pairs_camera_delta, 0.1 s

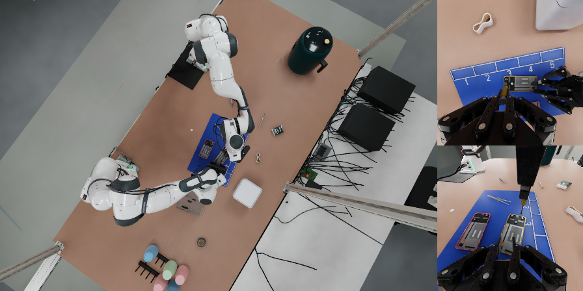R 0 113 1378, 21 -57 79, 95 30 -3, 30. L 75 23 1318, -4 12 99, -59 80 -12, 15. Camera 1423, 0 -12 -99

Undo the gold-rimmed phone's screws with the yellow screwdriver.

R: position x=+1 y=-1 z=-2 rotation rx=+0.7 ry=+0.4 rz=-0.1 grip=-1 | L: position x=+3 y=+6 z=+3 rotation rx=+0.0 ry=+2.5 rz=-0.4 grip=-15
